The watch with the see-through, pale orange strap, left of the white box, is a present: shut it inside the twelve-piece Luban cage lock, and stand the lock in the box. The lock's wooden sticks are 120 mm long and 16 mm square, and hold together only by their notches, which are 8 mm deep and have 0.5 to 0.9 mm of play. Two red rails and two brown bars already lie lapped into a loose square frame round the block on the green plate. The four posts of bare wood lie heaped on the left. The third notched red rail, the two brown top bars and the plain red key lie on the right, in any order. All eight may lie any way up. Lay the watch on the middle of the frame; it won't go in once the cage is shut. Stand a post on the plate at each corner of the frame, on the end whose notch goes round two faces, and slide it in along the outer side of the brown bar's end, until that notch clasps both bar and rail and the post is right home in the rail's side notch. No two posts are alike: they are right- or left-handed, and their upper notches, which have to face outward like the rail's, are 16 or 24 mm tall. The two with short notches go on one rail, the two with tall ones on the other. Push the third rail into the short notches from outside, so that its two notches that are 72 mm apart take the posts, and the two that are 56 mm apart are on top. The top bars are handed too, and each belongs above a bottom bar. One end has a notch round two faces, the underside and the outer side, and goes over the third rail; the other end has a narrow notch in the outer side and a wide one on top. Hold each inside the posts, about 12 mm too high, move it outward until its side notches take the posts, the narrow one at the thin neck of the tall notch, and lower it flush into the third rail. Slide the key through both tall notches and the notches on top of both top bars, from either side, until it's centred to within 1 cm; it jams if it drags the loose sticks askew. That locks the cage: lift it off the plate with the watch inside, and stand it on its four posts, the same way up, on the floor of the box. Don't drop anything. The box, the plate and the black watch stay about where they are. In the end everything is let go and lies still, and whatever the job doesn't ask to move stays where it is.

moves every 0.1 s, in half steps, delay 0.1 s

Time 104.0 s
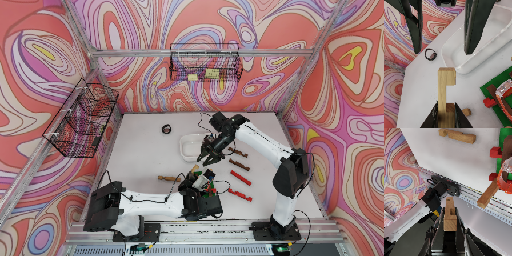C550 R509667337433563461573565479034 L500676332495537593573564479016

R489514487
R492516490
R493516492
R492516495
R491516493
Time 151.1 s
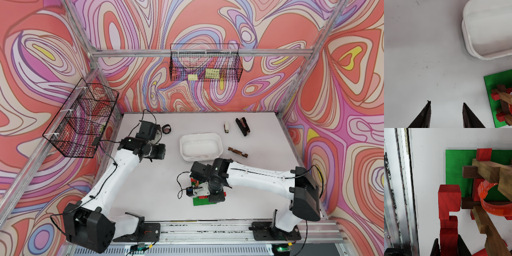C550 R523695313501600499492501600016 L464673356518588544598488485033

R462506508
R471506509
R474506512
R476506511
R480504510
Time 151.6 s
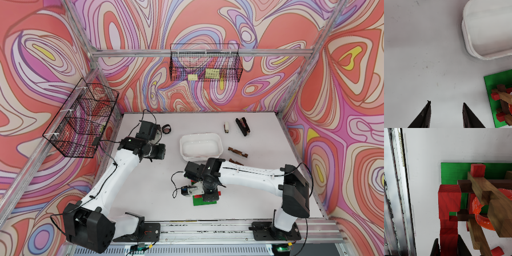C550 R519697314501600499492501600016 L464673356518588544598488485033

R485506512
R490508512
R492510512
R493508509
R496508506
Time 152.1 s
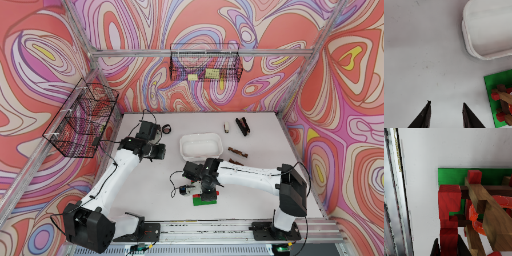C550 R517698315500600500492500600016 L464673356518588544598488485033

R499508503
R499508503
R501508502
R501506502
R501506502
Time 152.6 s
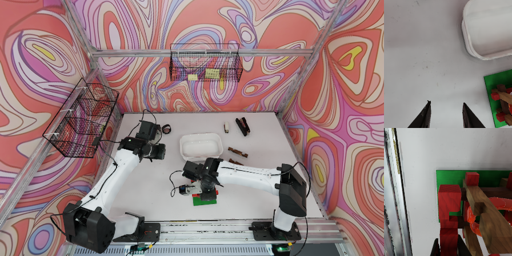C550 R516698315499600500492500600016 L464673356518588544598488485033

R503506501
R503504501
hold
hold
hold
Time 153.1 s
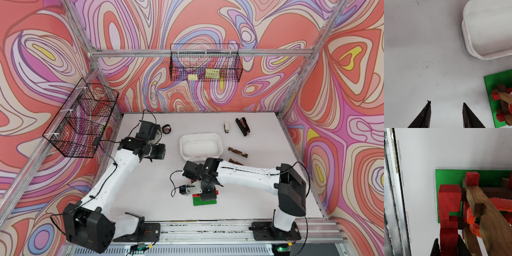C550 R517699316499600500491500600016 L464673356518588544598488485033

hold
R500498506499498498490
R503496514499494498490
R501494521
R500490522
R496486517
R493486511
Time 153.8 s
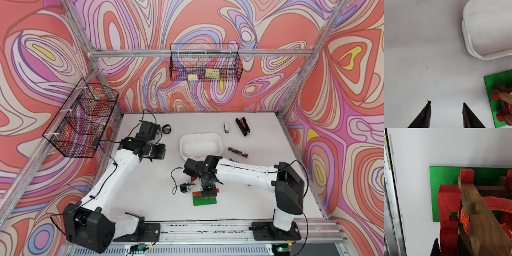C550 R517700319500600499490501599016 L464673356518588544598488485033

R493488505
R493488505
R493490505
R493488505
R497488503
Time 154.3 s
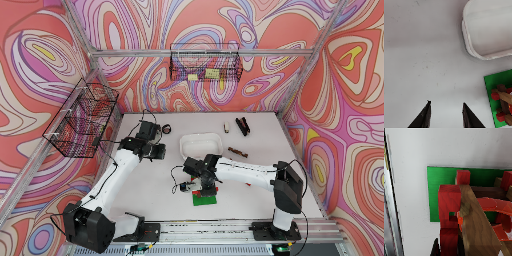C550 R517700320500600499489501599016 L464673356518588544598488485033

R499488503
R500488504
R497488503
R496488501
R494488500
R492488501
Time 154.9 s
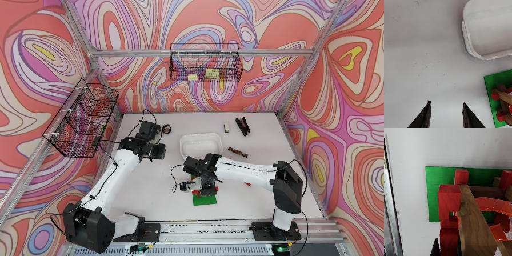C550 R517700320500600499489501599016 L464673356518588544598488485033

R494490502
R497494503
R499494503
R499494503
R499494503
R497494503
R496494501
R496494501
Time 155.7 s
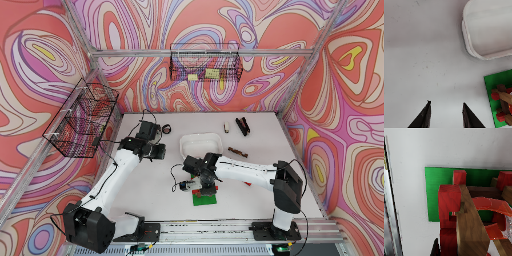C550 R517699321500600500489500599016 L464673356518588544598488485033

hold
hold
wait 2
R501500504
R503500507
R501500508
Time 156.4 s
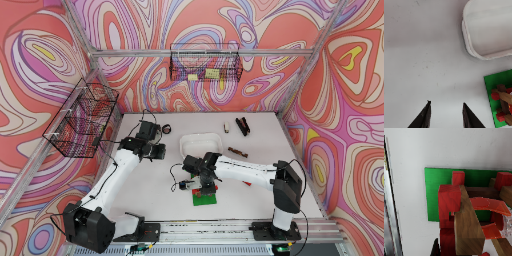C550 R516698321500600500489500599016 L464673356518588544598488485033

R498500507
R500500504
R501500504
R501502504
R499502503
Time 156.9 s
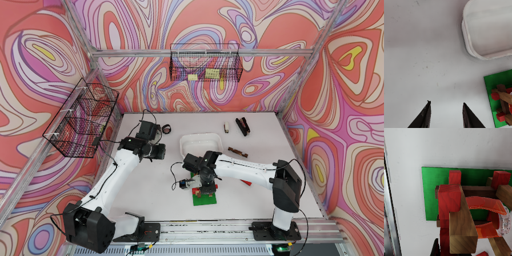C550 R516698322500600500489500599016 L464673356518588544598488485033

R498504501
R498506501
R498506501
R500506500
R499504503
R498504505
R500504504
R497504503
R497502503
hold
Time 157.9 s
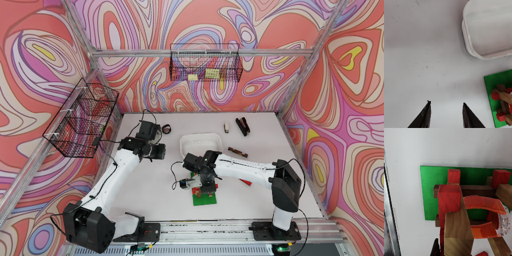C550 R517699323501600499489501599016 L464673356518588544598488485033

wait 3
R497500503
R498500507
R499500509
R499500509501502502490
R498500505
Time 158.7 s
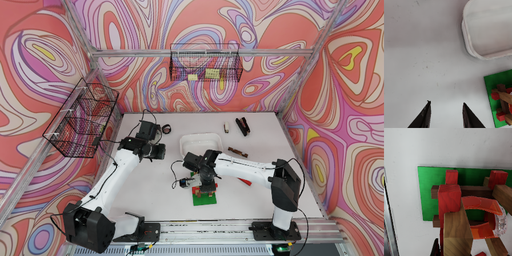C550 R516699324500600500489500599016 L464673356518588544598488485033

hold
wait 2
R500500500500500500520
R500500500500500500520
R500500500500500500516
hold
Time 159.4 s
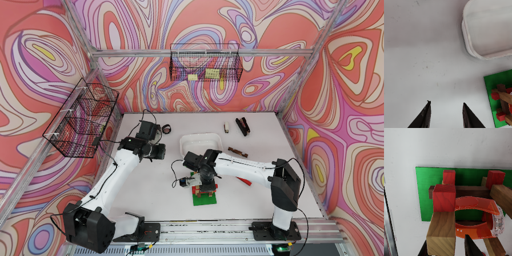C550 R516699324500600500489500599034 L464673356518588544598488485033

hold
hold
R507486495497500497500
R516472492495500493500
R513450489494502496500
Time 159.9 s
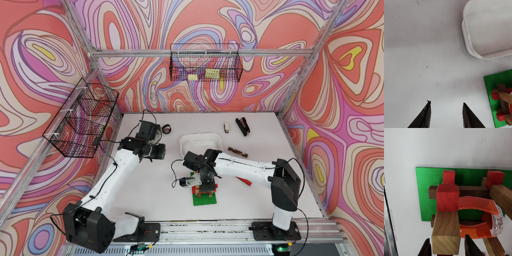C550 R516698325499600500489500599034 L464673356518588544598488485033

R512436487494502496500
R506416493494508507500
R503402501496514517500
R532416511497524525500
R558428519497528533500
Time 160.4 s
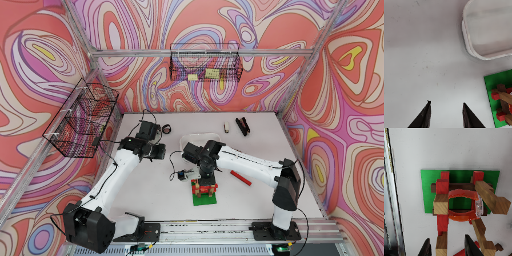C550 R514685326494600499493500600034 L464673356518588544598488485033

R557448510499522526500
R557472510501518525500
R556496513500516523500
R563508515498516522500
R567504524503514525500
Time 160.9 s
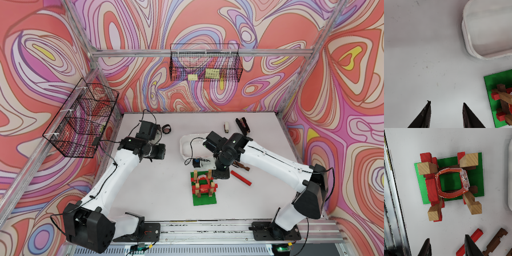C550 R528680331481598500510501600034 L464673356518588544598488485033

R561504526508510527500
R562512524508508527500
R538506516508504521500
R534510517510502520500
R539514519510502522500
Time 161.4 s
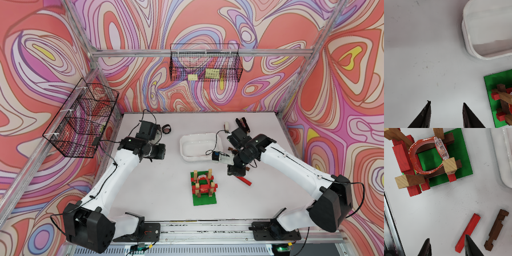C550 R543683337471596505522502598034 L464673356518588544598488485033

R560524522510506522500
R543512518511504517500
R535512519513502518500
R537518520513502518500
R556528524511506519500
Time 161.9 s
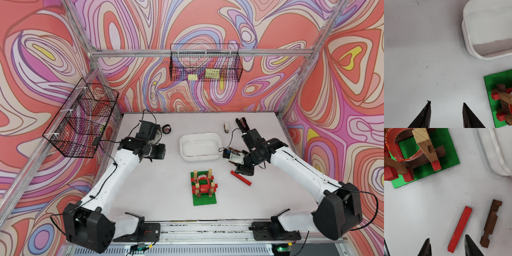C550 R554688341464593510529501596034 L464673356518588544598488485033

R539518519512502515500
R534518522515500516500
R537522525517500517500
R553532527515506518500
R540524521514504514500
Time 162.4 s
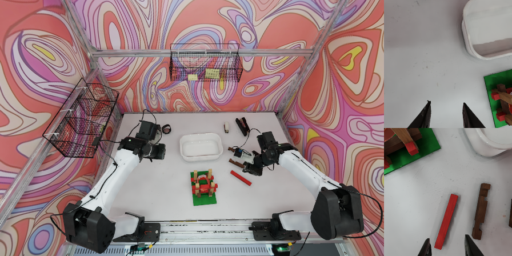C550 R567695346459589517538500593034 L464673356518588544598488485033

R534526522514502514500
R537536525511504513500
R546546525509508514500
R536536521509506512500
R523532517509504512500
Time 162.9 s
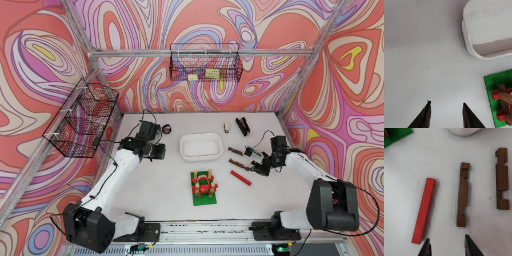C550 R578703351456586525546498589034 L464673356518588544598488485033

R516528513509502512500
R516532509506504511500
R513530506504504509500
R508524504505502509500
R503516501505502507500
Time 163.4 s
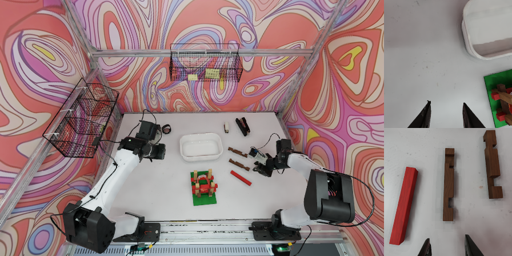C550 R584709354454584529551498586034 L464673356518588544598488485033

R495516498503500507500
R490516495501500508500
R486520492499500509500
R485520489496500508500
R485520489496500508500
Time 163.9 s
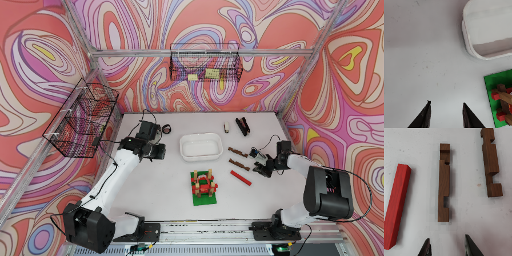C550 R585712355453583530552498585034 L464673356518588544598488485033

R486514490498500507500
R488510490498500507500
R489504489498500507500
R489502489498500507500
R488504490498500507500
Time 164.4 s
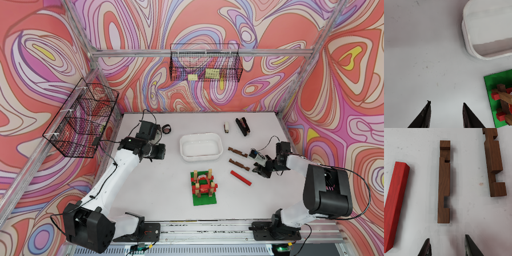C550 R585714355453583530552498585034 L464673356518588544598488485033

R488504490498500507500
R490502491498500505500
R494500496
R497498499
hold
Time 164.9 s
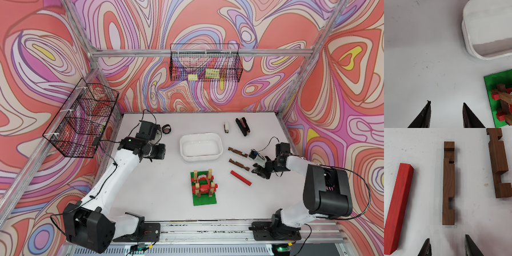C550 R584714354451582530552500585034 L464673356518588544598488485033

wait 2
R497504503
R494508507502500499500
R493512509
R491514510502500499500
R489518511
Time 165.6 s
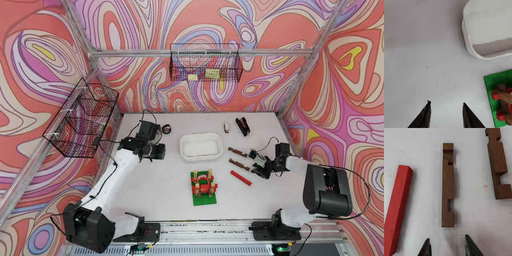C550 R583715355451581531553500585034 L464673356518588544598488485033

R487520511
R490516508
R492516507
R492516507
R492518507
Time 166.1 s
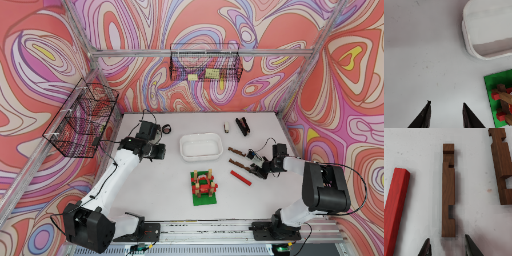C550 R581717355450581531553500585034 L464673356518588544598488485034

R491518505
R493516505499498498500
R497512503
R500510504
R500506504
